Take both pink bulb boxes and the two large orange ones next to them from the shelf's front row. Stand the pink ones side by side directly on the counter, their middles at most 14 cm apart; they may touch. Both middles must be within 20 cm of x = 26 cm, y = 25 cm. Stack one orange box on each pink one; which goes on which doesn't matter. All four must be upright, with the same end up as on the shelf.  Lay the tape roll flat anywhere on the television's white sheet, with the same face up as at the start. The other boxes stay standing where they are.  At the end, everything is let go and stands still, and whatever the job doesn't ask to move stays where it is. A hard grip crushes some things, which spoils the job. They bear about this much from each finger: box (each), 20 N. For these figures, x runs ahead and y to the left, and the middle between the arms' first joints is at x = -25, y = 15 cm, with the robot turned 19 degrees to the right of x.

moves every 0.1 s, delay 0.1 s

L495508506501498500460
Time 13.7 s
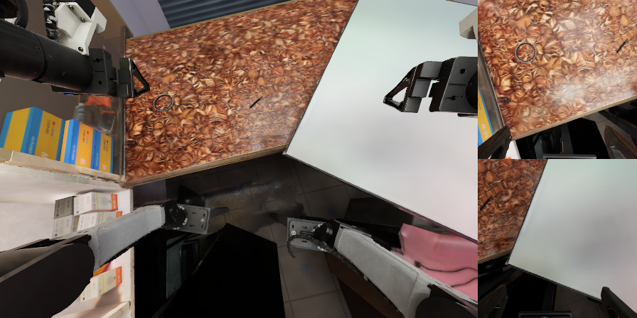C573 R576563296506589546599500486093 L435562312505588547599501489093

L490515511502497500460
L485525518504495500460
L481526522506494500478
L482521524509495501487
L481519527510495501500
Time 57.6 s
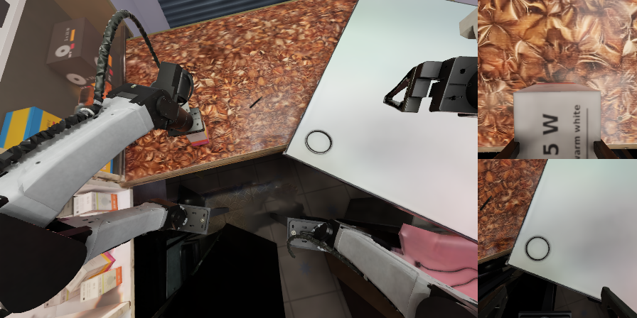C573 R576563296506589546599500486093 L453615315494595532598500519056

L497493516509498503500
L496494515509498503500
L496494515509499503500
L497494515509499503500
L497494513508499503500
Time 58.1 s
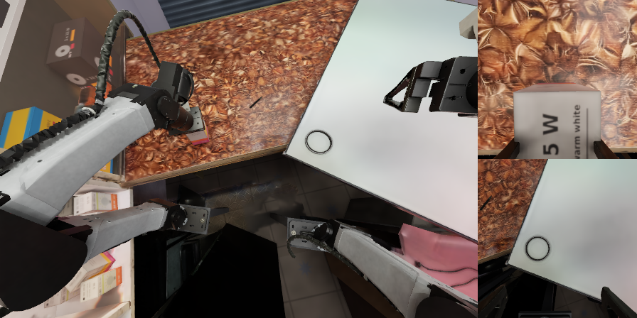C573 R576563296506589546599500486093 L453615317493594534598500520056

L498496509506499502500
L499498505503500501500
hold
hold
hold
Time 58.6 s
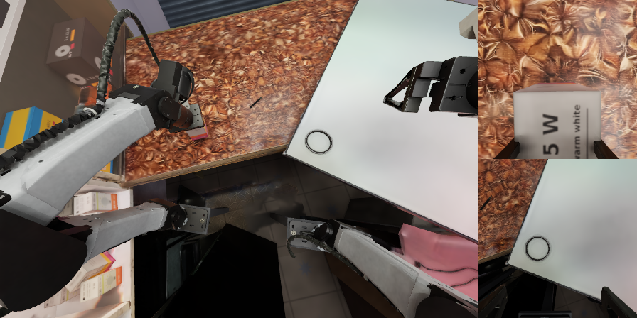C573 R576563296506589546599500486093 L452614320491592539598501521056

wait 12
L500504499
L500508499
L500510499
L501509502
L502506505
L502504506
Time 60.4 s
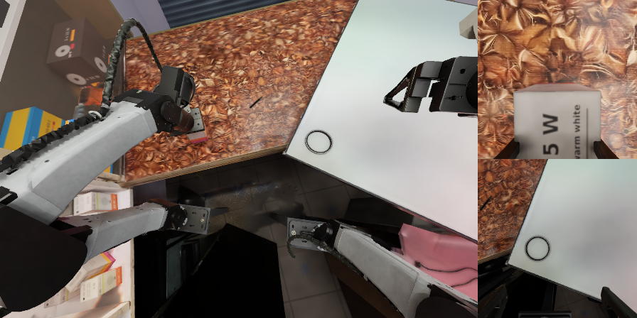C573 R576563296506589546599500486093 L451617318490592537598502520056

L502503506502500500530
L502502506502500500530
L501502505502500500517
L501503504
L501503503
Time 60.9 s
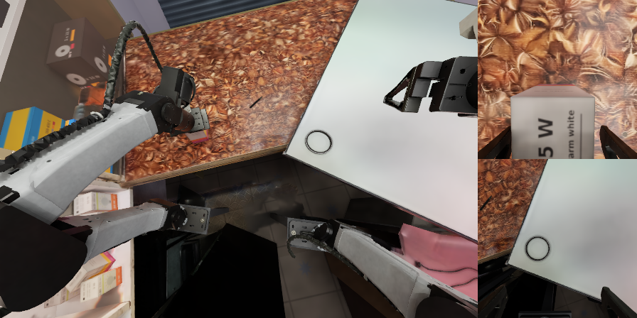C573 R576563296506589546599500486093 L452617319491592539598501521085

L501502502
L499492498499499498500
L498482494498498497500
L493469480497496491500
L489456470497493485500
